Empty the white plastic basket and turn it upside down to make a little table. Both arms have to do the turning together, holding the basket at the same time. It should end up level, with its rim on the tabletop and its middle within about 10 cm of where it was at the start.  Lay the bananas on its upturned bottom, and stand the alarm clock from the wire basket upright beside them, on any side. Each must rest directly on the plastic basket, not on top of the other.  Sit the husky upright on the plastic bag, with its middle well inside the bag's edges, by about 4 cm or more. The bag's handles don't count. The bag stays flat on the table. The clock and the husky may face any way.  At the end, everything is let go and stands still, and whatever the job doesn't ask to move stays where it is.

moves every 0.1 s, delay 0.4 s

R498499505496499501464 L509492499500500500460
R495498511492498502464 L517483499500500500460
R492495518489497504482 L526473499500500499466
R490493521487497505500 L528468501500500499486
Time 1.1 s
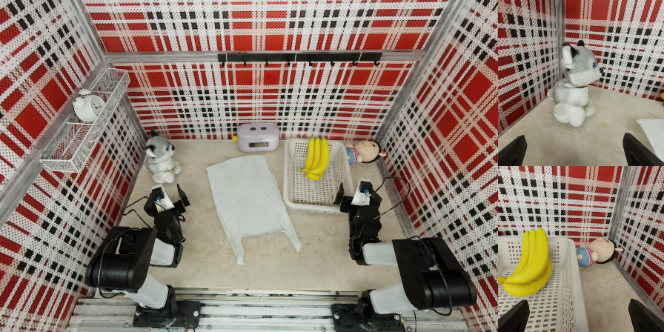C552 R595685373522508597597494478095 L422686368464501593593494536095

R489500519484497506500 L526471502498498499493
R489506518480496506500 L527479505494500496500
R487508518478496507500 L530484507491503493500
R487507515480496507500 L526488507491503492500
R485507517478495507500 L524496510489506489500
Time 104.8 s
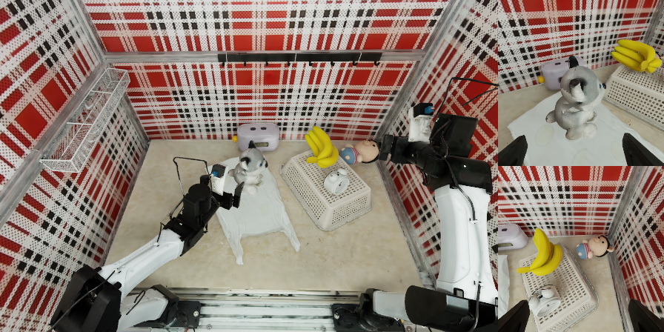C552 R604628371506556583600500492095 L483667367541523588591501458094

L498497498
L499496498
L500498499
hold
hold
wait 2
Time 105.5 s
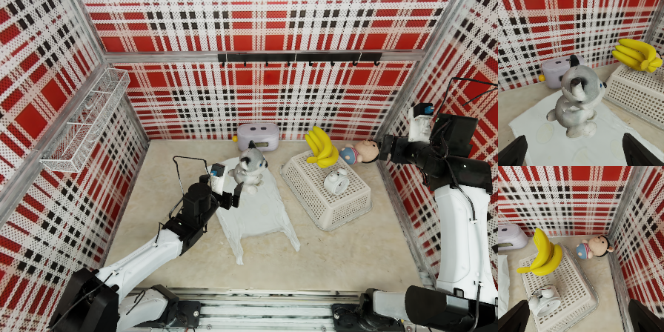C552 R604628371506556583600500492095 L483667366540525588591501458094

hold
hold
hold
hold
hold
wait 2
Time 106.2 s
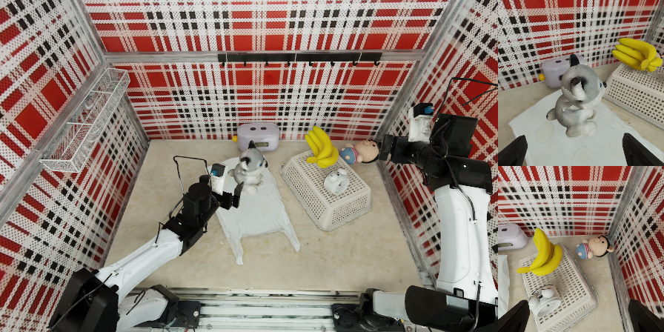C552 R604628371506556583600500492095 L483667366540525588591501459094

hold
hold
hold
hold
hold
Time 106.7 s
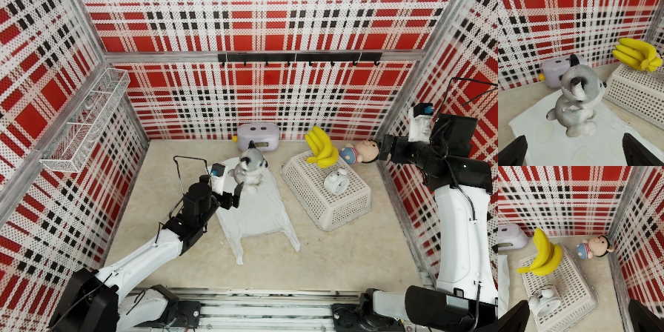C552 R604628371506556583600500492095 L483667366540525588591501459094

done
